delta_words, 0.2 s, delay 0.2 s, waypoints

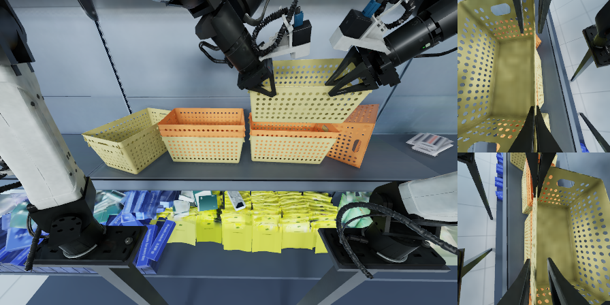R 239 71 369, -58 69 43, 6 -48 87, 26. L 104 84 387, 67 70 24, -11 41 -90, 2. Camera 351, 0 56 83, 100 1 0

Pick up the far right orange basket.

R right 24 up 32 near 15 tipnear 1 cw 6 tipleft 4 open 1 L left 3 up 4 away 7 tipaway 1 close 2
